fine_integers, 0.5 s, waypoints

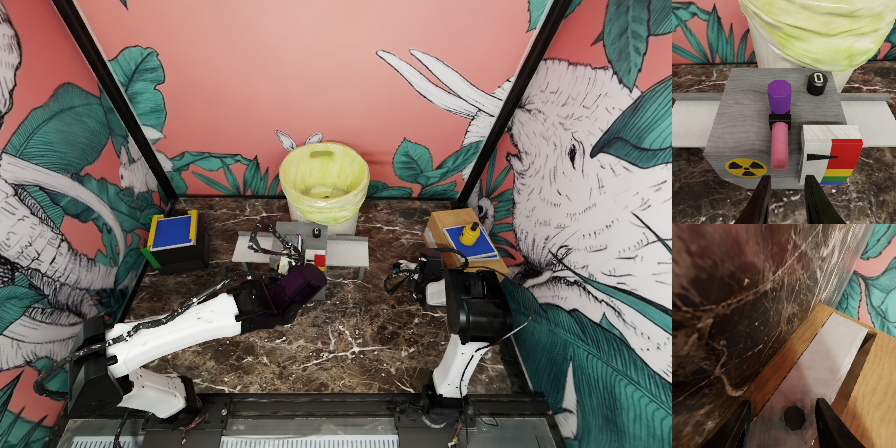R 426 -385 42, 76 -41 -51, 59 9 80, 47. L 284 42 244, 86 -5 -50, -5 -100 0, 26. Camera -122 -35 904, 63 -3 -77, -1 -100 3
42597,-38549,4171,16000,14130,4252,4685,28412,4188,24377,26970,-675,15520,2561

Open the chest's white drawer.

43154,-38771,4688,15882,13952,4440,4601,28427,4050,24405,26955,-689,15638,2484
